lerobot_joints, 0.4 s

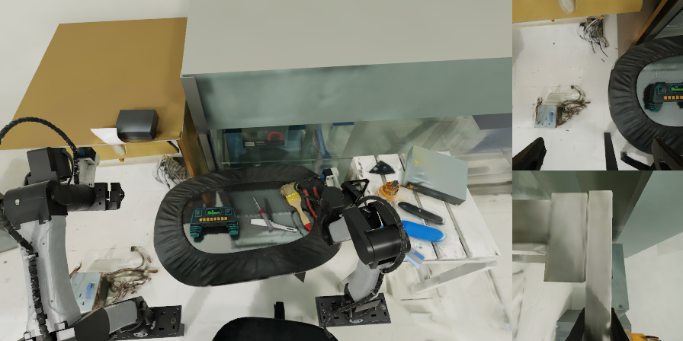R joints 12 105 26 73 68 -85, 357 -397 126, 55 -83 -4, 3 -3 100, 18. L joints 12 76 99 -84 5 12, 272 351 308, 48 1 -87, -2 -100 -2, 93. Camera -87 -35 978, 52 -1 -85, -6 -100 -2
{"right_j1.pos": 11.5, "right_j2.pos": 105.4, "right_j3.pos": 26.4, "right_j4.pos": 73.2, "right_j5.pos": 67.9, "right_j6.pos": -85.2, "right_grip.pos": 19, "left_j1.pos": 11.7, "left_j2.pos": 76.1, "left_j3.pos": 99.0, "left_j4.pos": -84.3, "left_j5.pos": 5.3, "left_j6.pos": 11.8, "left_grip.pos": 100}

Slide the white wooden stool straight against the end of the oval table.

{"right_j1.pos": 18.0, "right_j2.pos": 110.6, "right_j3.pos": 30.9, "right_j4.pos": 78.3, "right_j5.pos": 70.7, "right_j6.pos": -89.7, "right_grip.pos": 0, "left_j1.pos": 11.7, "left_j2.pos": 76.1, "left_j3.pos": 99.0, "left_j4.pos": -84.3, "left_j5.pos": 5.3, "left_j6.pos": 11.8, "left_grip.pos": 100}
